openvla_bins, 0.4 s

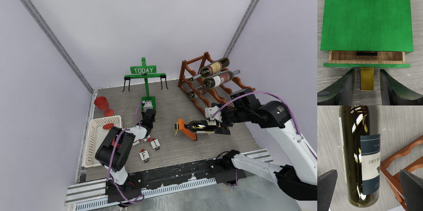R 281 80 613, -51 25 82, 2 -95 30, 87. L -71 69 893, -6 -45 89, 100 -7 3, 32. Camera 824, -1 -54 -84

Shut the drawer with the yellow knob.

128 128 128 128 128 128 254 128 124 131 128 128 128 92
